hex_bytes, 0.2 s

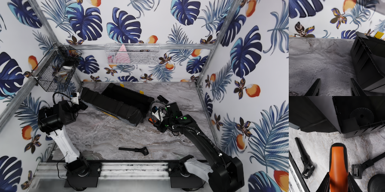R 74 724 357, -55 78 31, 61 12 79, 26. L -465 812 614, 44 19 88, 88 -26 -38, 50. Camera 894, 0 78 63, 100 0 0

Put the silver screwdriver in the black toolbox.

A698CB8497EC7A49B9F33800800800800800800763
